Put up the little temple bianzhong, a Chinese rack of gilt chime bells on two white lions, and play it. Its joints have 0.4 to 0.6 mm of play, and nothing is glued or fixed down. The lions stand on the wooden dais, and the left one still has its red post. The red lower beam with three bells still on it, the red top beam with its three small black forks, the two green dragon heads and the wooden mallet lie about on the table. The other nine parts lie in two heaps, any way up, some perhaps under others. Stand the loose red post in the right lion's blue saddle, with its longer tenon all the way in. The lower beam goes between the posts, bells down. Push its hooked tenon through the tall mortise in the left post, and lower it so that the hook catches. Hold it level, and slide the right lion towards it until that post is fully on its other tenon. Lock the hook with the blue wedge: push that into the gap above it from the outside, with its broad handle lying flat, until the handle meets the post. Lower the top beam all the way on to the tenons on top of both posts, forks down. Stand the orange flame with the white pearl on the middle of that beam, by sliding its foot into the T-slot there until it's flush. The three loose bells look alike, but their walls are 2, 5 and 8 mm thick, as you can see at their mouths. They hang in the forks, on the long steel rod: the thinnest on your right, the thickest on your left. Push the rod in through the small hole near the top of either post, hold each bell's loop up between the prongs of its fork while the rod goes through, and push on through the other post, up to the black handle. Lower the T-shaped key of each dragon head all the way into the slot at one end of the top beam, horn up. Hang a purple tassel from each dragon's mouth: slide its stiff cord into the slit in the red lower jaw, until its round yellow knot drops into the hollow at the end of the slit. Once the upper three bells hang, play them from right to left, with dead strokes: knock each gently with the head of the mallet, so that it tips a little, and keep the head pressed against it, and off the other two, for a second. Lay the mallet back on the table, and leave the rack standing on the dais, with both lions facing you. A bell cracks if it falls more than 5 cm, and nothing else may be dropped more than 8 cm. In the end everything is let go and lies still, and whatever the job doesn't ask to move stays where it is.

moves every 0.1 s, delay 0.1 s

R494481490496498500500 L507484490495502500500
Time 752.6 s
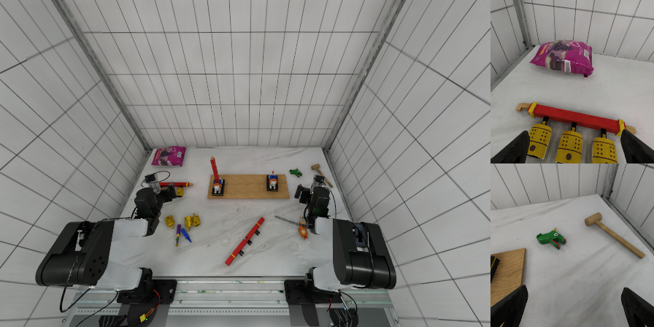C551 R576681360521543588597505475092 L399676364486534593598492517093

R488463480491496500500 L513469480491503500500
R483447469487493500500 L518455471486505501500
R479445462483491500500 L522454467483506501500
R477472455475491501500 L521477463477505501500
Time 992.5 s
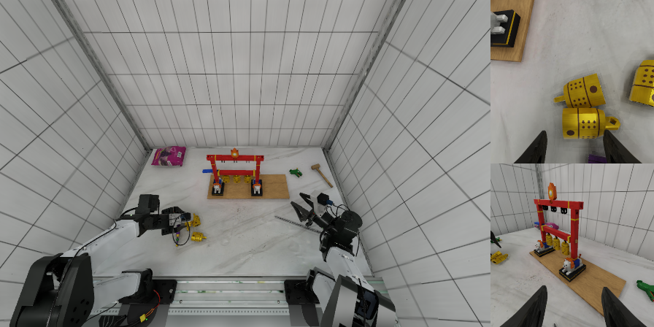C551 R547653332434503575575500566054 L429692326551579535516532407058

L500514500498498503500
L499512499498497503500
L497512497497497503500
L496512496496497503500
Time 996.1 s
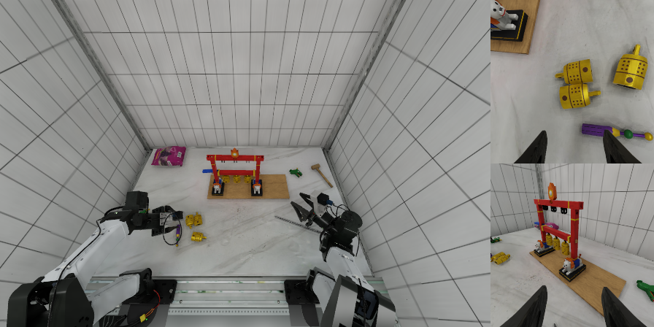C551 R547653332434503575575500566054 L424682322549580534518528406058

hold
hold
hold
hold
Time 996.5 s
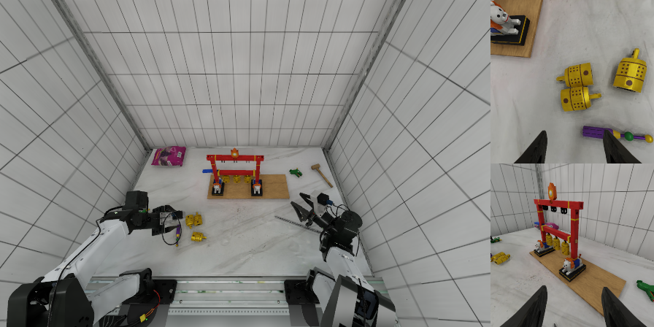C551 R547653332434503575575500566054 L424682322550580534518529406058

hold
hold
hold
hold
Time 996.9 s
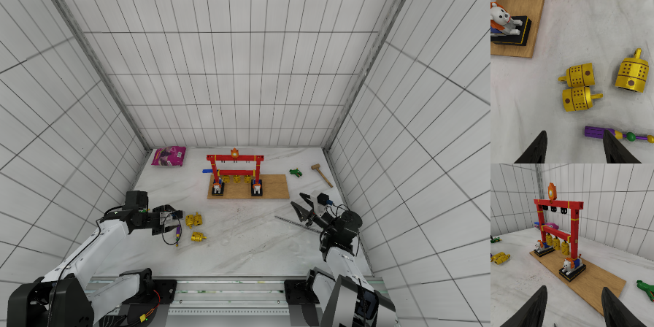C551 R547653332434503575575500566054 L424682322550580534518529406058

hold
L501502500493498504505
L503504501487496507505
L503505502483493511506
L503507500481491514500
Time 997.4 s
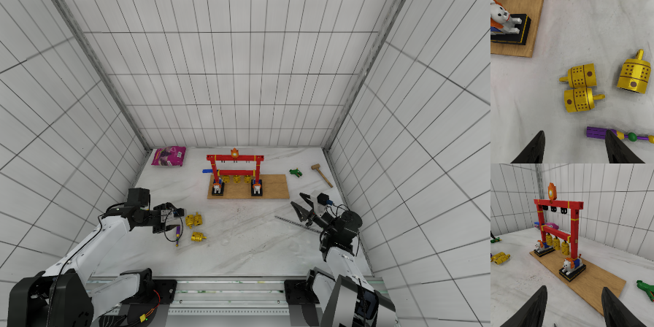C551 R547653332434503575575500566054 L426681324546584528517523404064

L500509498480489516500
L498509497480488518500
L496508497482487520500
L496507496483487522500
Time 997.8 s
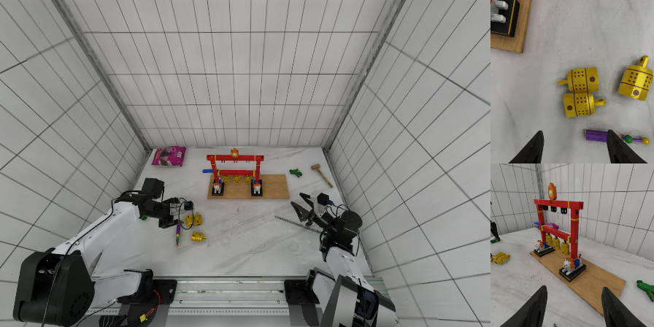C551 R547653332434503575575500566054 L429682326533593518521512403065

L494506495487489518500
L493505495490489518500
L493504495491490518500
L495503496492491518500
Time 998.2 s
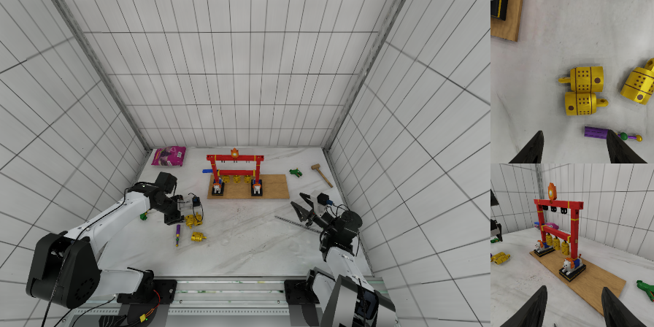C551 R547653332434503575575500566054 L430683327517598511527506404065

L494502497494493513500
L491503494496494510500
L491502493496496507500
L493502494497497506500
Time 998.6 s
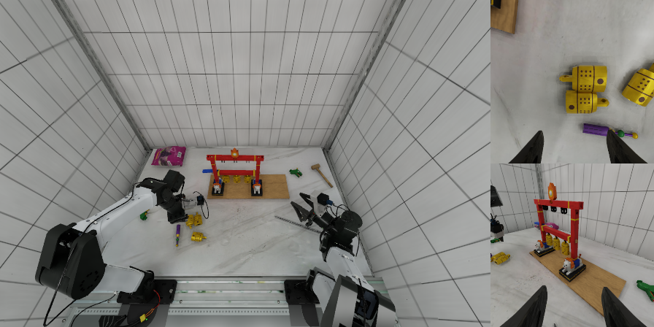C551 R547653332434503575575500566054 L430683327510599509530506405065

L494502495497498505500
L495502496498499505500
L496501496498499504500
L498501497
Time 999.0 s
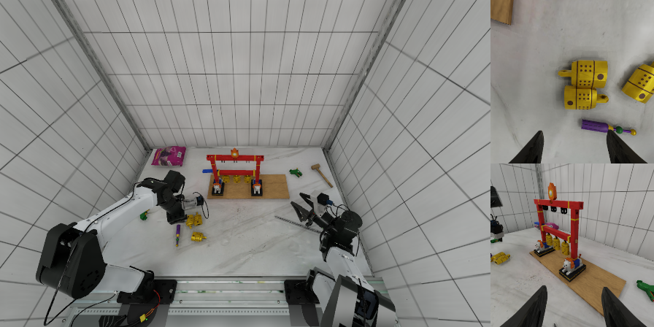C551 R547653332434503575575500566054 L429683327507599508531505405065

hold
hold
hold
hold
